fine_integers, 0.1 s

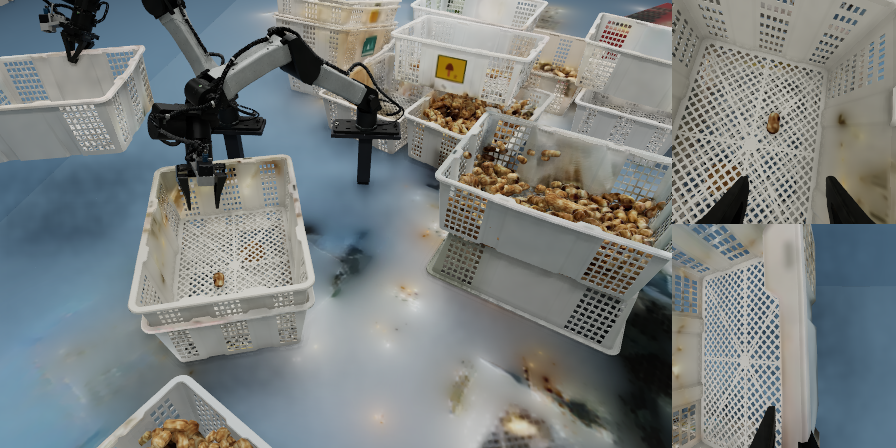R -45 -661 378, 46 -36 -81, -88 -4 -48, 13. L 458 -153 267, 61 9 -79, 39 -90 20, 56. Camera 1200 188 911, -73 -4 -68, -6 100 0
-4451,-66107,37843,-19954,21140,-9266,1268,45804,-15299,26653,28310,6897,10036,5591

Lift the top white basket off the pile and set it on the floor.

-4426,-67650,32256,-20544,21084,-10003,0,46341,-14293,20371,28985,6550,10300,5564
